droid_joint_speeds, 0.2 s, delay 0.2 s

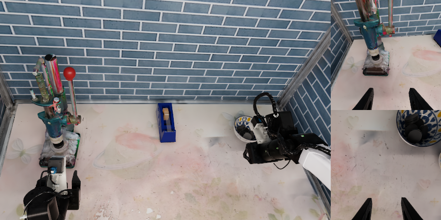R joints 6 100 80 -46 0 0, 414 -268 129, 40 4 -91, 8 -100 0, 44. L joints 8 59 28 8 10 6, 346 323 179, 92 -5 -38, -7 -100 -3, 54. Camera 3 194 888, 61 -19 -77, -12 -98 14

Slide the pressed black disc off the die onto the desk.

[0.00, 0.00, 0.00, 0.00, 0.00, 0.00, 0.55, 0.00, 0.01, 0.00, 0.01, 0.00, 0.00, 0.44]
